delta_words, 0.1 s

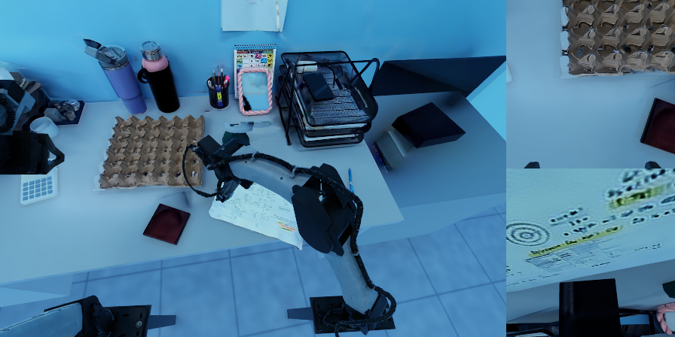R 36 645 400, 36 78 51, -77 -6 64, 29. L -371 387 251, -3 87 49, 100 1 5, 58. Camera 707, 6 84 53, 100 -7 0

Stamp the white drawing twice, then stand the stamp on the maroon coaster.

R left 30 up 42 near 33 ccw 7 tipleft 1 close 29 L right 0 tipaway 0 open 1
